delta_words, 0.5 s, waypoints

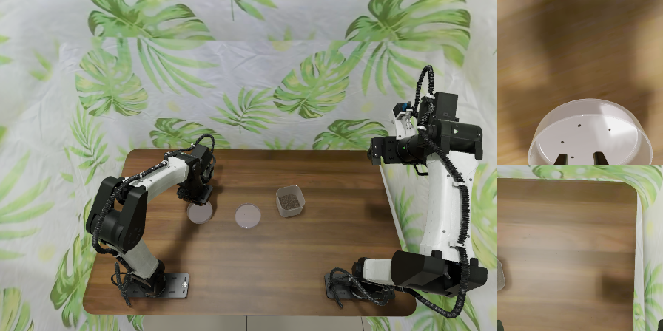R 362 612 422, -2 88 47, 100 1 2, 94. L -187 875 409, 0 100 0, 94 0 -35, 16. Camera 919, -1 84 54, 100 2 0

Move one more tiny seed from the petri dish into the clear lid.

R right 0 L down 30 tipnear 1 ccw 5 open 1
